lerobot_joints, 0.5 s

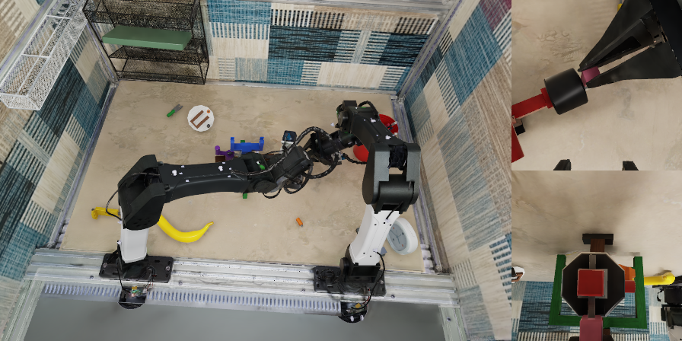R joints 3 110 81 -62 -48 85, 343 -158 116, -7 74 -67, -99 -12 -3, 11. L joints -66 110 89 -30 -22 -46, 268 -124 157, 57 -37 -73, -27 -93 25, 30. Camera -184 -28 946, 49 1 -87, 6 -100 2
{"right_j1.pos": 3.4, "right_j2.pos": 109.9, "right_j3.pos": 81.4, "right_j4.pos": -62.4, "right_j5.pos": -47.7, "right_j6.pos": 84.9, "right_grip.pos": 12, "left_j1.pos": -65.6, "left_j2.pos": 109.9, "left_j3.pos": 88.6, "left_j4.pos": -30.3, "left_j5.pos": -22.2, "left_j6.pos": -46.1, "left_grip.pos": 34}

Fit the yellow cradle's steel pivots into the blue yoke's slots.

{"right_j1.pos": 2.7, "right_j2.pos": 109.9, "right_j3.pos": 82.2, "right_j4.pos": -63.8, "right_j5.pos": -46.4, "right_j6.pos": 84.1, "right_grip.pos": 35, "left_j1.pos": -65.6, "left_j2.pos": 109.9, "left_j3.pos": 88.6, "left_j4.pos": -30.3, "left_j5.pos": -22.2, "left_j6.pos": -46.1, "left_grip.pos": 33}
